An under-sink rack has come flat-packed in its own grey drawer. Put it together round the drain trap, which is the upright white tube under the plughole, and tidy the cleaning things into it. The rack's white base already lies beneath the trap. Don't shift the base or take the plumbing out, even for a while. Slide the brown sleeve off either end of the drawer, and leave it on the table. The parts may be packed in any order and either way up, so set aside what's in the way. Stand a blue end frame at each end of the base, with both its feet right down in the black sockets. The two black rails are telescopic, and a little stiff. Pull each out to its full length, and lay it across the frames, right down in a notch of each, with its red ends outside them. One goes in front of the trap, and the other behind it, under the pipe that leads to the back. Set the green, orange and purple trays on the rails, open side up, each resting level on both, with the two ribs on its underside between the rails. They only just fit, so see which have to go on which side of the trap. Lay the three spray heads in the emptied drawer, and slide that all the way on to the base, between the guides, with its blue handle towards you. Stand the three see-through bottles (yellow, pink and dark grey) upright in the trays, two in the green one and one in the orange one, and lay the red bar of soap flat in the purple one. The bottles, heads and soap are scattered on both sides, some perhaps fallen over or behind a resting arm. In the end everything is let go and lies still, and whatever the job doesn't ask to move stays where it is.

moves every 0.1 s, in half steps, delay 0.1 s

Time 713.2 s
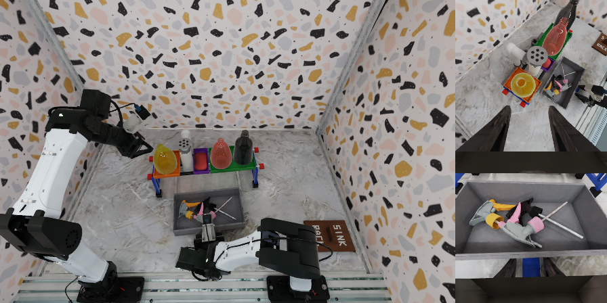C550 R487711329492560580599497512044 L437640374550577541565498424054

R493494522506502504500
R495494524506500504500
R495494522506500504500
R497496524506500504500
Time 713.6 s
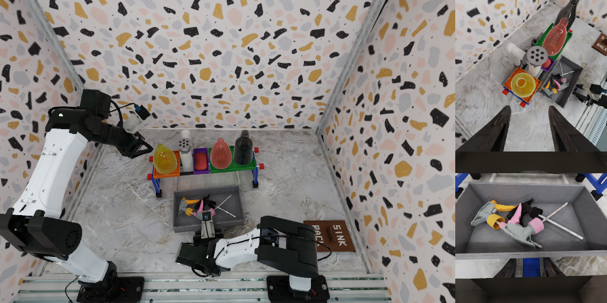C550 R486710332492559581599497512044 L437640374550577541565498424054

R497498522506500504500
R499500522
R501502520
R501502520504500502500
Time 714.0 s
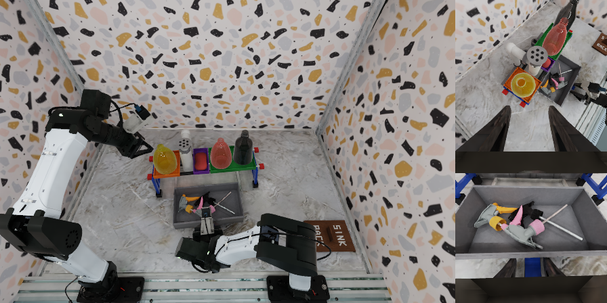C550 R485709335491557582599498512044 L437640374550577541565498424054

R501504520
R501504522504500504500
R501504520
R499504520504500504500
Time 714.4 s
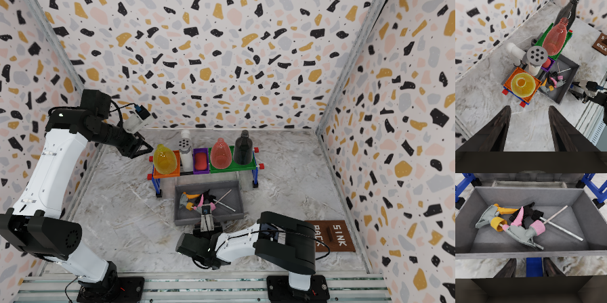C550 R485709339491555583599498512044 L437640374550577541565498424054

R499504518
R499504518504500502500
R501504520
R501504520504500502500
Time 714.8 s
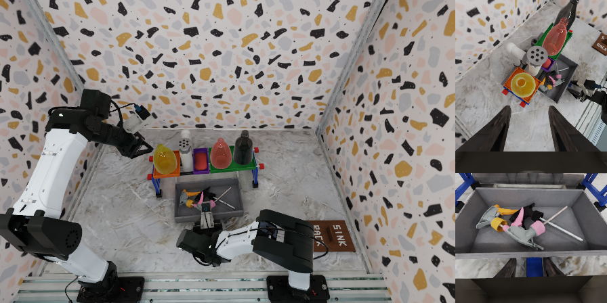C550 R485709341491554584599498512044 L437640374550577541565498424054

R501504520
R499504520504500504500
R499504518
R499504518504500504500
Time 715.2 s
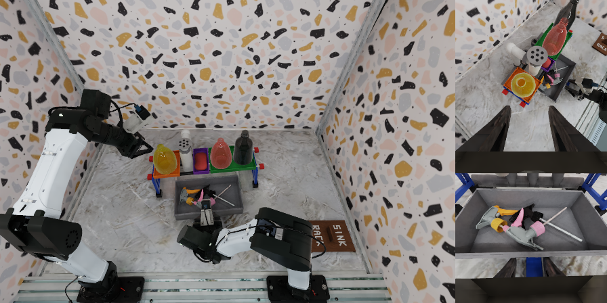C550 R485709344491552585599497512044 L437640374550577541565498424054

R501502518
R501502520504498504500
R501502520
R499504520504498504500
